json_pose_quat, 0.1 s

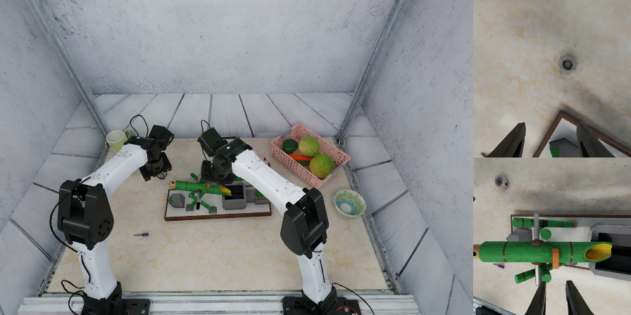R 363 21 190, 28 33 -90, 7 -94 -32, 20. L 443 242 133, 35 24 -91, 54 -84 -2, 54. Camera -127 -64 881, 65 0 -76, -1 -100 0
{"right": {"position": [0.363, 0.021, 0.190], "rotation": [0.167, -0.975, -0.009, -0.147], "gripper": 0.020}, "left": {"position": [0.443, 0.242, 0.133], "rotation": [0.070, -0.938, -0.272, -0.205], "gripper": 0.054}}

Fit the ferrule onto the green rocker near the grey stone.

{"right": {"position": [0.363, 0.022, 0.186], "rotation": [0.163, -0.976, -0.010, -0.145]}, "left": {"position": [0.465, 0.243, 0.104], "rotation": [0.147, -0.881, -0.380, -0.243]}}
